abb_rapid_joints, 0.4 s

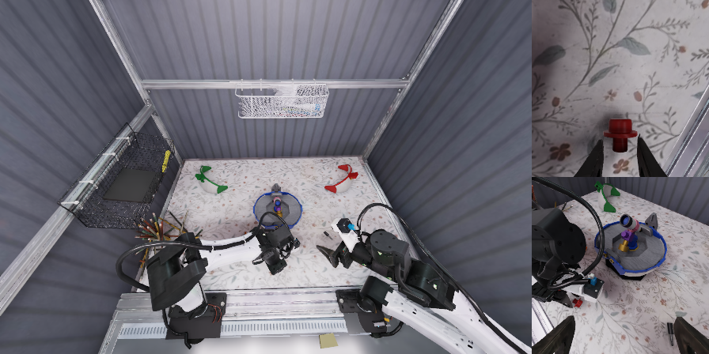R joints 45 26 36 -41 1 1, 157 -150 210, 63 61 -49, 69 -72 -1, 89. L joints -61 95 53 -35 14 -1, 121 6 22, -10 -31 -95, -87 -44 23, 28. Camera -59 56 792, 64 -1 -77, -2 -100 -1
T_ROB_R: MoveAbsJ [44.7,25.6,36.5,-40.6,1.0,0.9], vmax, fine, tool0;
T_ROB_R: g_MoveTo 89.2;
T_ROB_L: MoveAbsJ [-61.1,95.0,52.9,-34.7,14.3,-0.9], vmax, fine, tool0;
T_ROB_L: g_MoveTo 27.6;

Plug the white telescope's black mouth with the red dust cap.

T_ROB_R: g_MoveTo 89.8;
T_ROB_L: MoveAbsJ [-61.1,93.9,54.4,-37.1,14.3,-0.9], vmax, fine, tool0;
T_ROB_L: g_MoveTo 0.0;
